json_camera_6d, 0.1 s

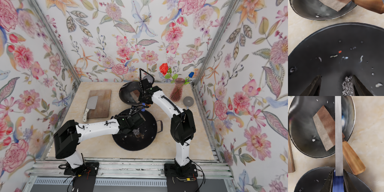R 2 32 901, -18 21 96, 96 27 12, 18. L -84 169 850, 1 -4 100, 98 18 0, 52. Camera 875, 1 -64 -77
{"right": {"position": [0.002, 0.032, 0.901], "rotation": [0.233, -0.941, 0.245, 0.956, 0.267, 0.119], "gripper": 0.018}, "left": {"position": [-0.084, 0.169, 0.850], "rotation": [0.180, -0.983, -0.046, 0.984, 0.180, -0.005], "gripper": 0.052}}

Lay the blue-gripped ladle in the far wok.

{"right": {"position": [-0.021, 0.026, 0.908], "rotation": [0.312, -0.904, 0.291, 0.925, 0.359, 0.123], "gripper": 0.000}, "left": {"position": [-0.082, 0.129, 0.841], "rotation": [0.264, -0.911, -0.317, 0.960, 0.278, 0.001], "gripper": 0.051}}
